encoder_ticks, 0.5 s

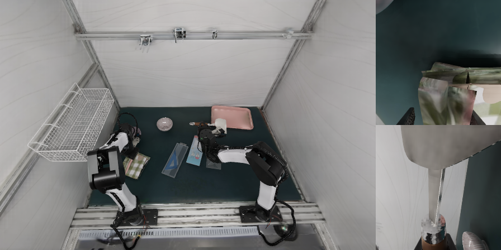R joints 44 108 58 40 40 97, 444 -37 181, 99 5 -14, -14 0 -99, 18. L joints 12 99 64 -48 -11 32, 315 397 50, 9 21 -97, -34 -91 -22, 53. Camera -136 63 877, 64 -2 -77, -2 -100 0
2550,3278,2707,2504,2500,3152,18,2181,3172,2774,1506,1925,2410,53

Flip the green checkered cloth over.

2550,3278,2707,2504,2500,3152,9,2211,3208,2815,1455,1987,2443,54
